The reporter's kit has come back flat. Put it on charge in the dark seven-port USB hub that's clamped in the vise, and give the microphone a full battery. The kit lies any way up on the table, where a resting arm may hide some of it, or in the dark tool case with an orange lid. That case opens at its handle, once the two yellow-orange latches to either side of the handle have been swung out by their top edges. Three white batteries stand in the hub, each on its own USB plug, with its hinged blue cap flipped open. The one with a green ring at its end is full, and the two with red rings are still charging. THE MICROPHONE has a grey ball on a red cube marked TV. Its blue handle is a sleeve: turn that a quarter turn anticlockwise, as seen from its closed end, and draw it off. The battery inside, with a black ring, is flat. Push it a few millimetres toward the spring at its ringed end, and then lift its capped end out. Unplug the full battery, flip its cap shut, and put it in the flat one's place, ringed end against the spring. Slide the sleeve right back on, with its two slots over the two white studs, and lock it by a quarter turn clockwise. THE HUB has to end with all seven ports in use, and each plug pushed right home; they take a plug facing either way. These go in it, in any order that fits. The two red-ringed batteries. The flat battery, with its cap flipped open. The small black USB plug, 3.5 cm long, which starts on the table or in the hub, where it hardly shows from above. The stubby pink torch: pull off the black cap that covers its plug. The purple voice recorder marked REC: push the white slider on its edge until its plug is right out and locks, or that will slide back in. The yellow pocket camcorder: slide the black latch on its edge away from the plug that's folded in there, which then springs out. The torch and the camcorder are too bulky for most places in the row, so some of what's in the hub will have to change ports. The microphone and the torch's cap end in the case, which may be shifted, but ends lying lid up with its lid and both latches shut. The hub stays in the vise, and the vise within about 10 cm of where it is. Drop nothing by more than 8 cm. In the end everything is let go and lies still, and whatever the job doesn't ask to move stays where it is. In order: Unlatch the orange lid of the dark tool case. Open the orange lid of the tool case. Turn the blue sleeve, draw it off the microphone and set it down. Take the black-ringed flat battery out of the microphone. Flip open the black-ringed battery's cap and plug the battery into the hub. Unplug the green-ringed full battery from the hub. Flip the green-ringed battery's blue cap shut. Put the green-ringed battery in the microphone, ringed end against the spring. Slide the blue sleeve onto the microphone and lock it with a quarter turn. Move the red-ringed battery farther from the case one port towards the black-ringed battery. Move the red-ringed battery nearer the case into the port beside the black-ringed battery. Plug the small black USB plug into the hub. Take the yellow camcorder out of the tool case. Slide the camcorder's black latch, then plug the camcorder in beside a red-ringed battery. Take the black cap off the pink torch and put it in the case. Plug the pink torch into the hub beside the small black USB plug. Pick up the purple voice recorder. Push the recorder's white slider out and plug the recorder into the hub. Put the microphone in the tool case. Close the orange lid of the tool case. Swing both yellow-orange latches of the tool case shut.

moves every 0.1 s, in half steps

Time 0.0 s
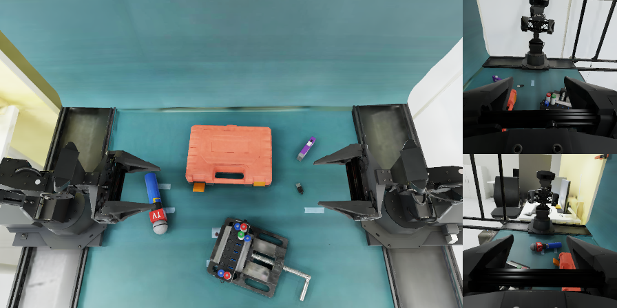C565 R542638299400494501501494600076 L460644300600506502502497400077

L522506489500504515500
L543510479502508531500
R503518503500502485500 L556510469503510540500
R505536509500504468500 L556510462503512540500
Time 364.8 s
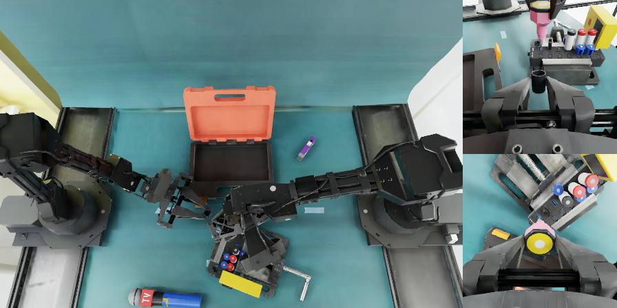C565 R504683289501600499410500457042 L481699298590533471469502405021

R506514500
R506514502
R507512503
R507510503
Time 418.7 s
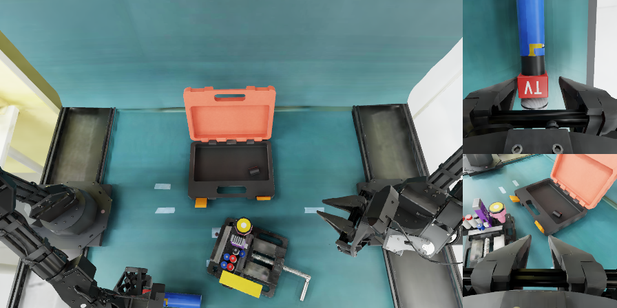C565 R550669294425543550556500583024 L442716244521598501490503401061

L495508513
L497506512
L496506509
L500502506
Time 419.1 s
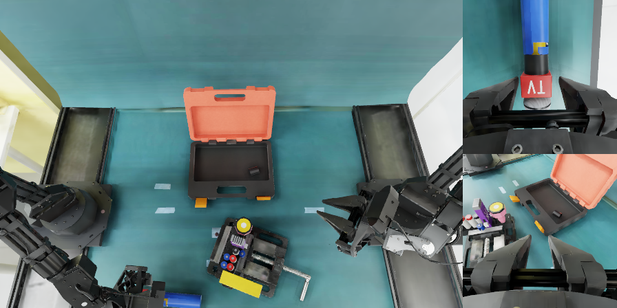C565 R550669294425543550556500583024 L442717245521598502491504400061

hold
L499500502500498500460
L500500500500500500460
L498500499500500500460
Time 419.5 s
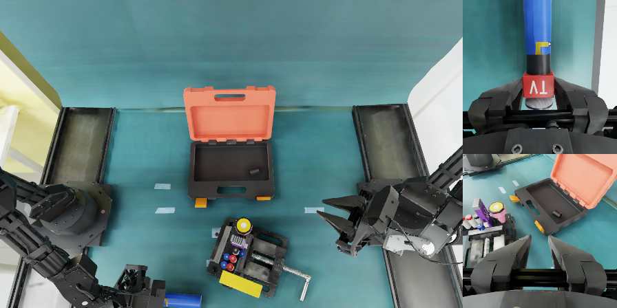C565 R550669294425543550556500583024 L442717246521598502492504400040

L501500498500500500460
L500498500498500499460
L501500498500500500460
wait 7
L496468505
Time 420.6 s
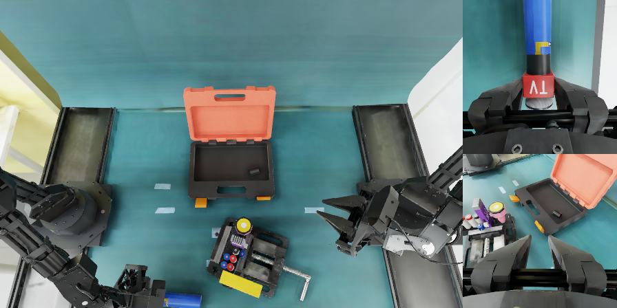C565 R550669294425543550556500583024 L442717246520598503492504400040

L493438512
L494414532
L496406548495500496490
L499424566495496496490
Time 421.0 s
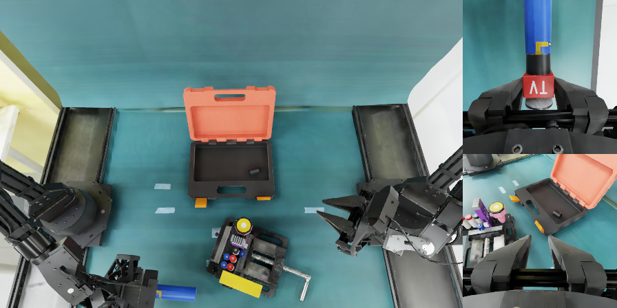C565 R550669294425543550556500583024 L440704252520598503492504400040

L499446577498494499490
L501460578500492500490
L505468579500492500490
L508474581498492499490
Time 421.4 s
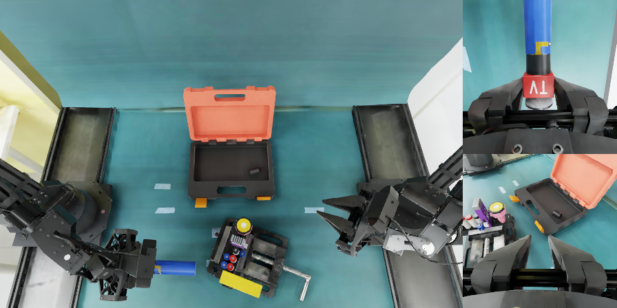C565 R550669294425543550556500583024 L440697266520598503496504400040

L512478582498492499490
L517480580498492499490
L520484579500492500490
L520486579500490500490
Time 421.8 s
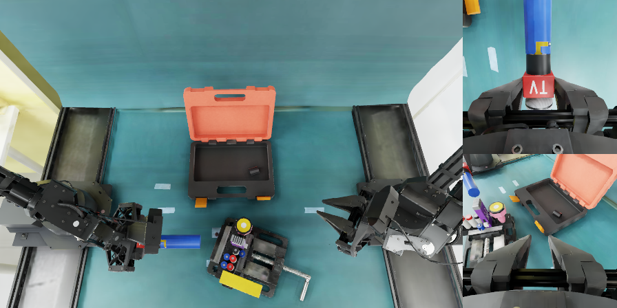C565 R550669294425543550556500583024 L443693280519598504501504400040

L525486577499490497490
L531486579499490497490
L531488577498490499490
L538486576499490497490
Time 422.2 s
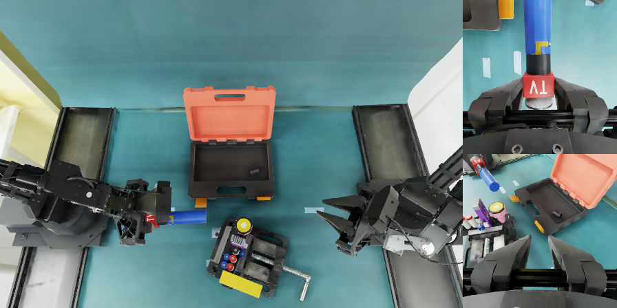C565 R550669294425543550556500583024 L447692294518598505506504400040

L545484574499492497490
L548484573499492497490
L550486574499490497490
L554486574500490496490
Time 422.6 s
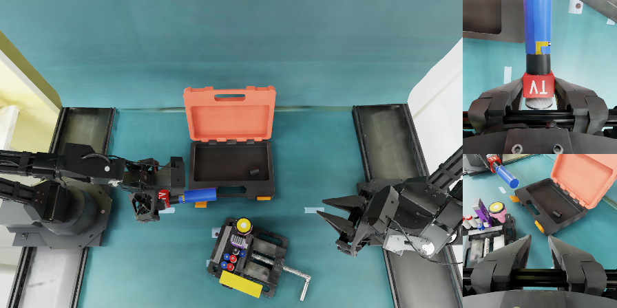C565 R550669294425543550556500583024 L453691307517598505511503401040

L555488572500490496490
L558488571500490496490
L560490570501492496490
L561490568501492496490
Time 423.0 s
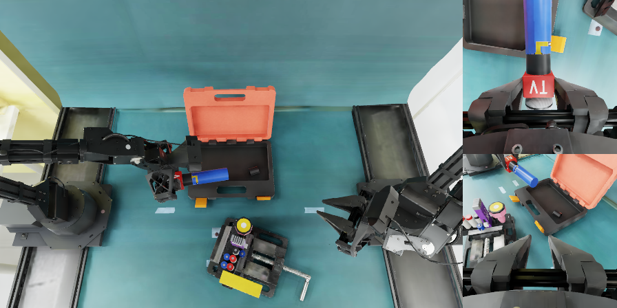C565 R550669294425543551556500583024 L462690320517598506517504401040

L563492569500492496490
L566494567500494496490
L567494568500492494490
L570502563502494494490
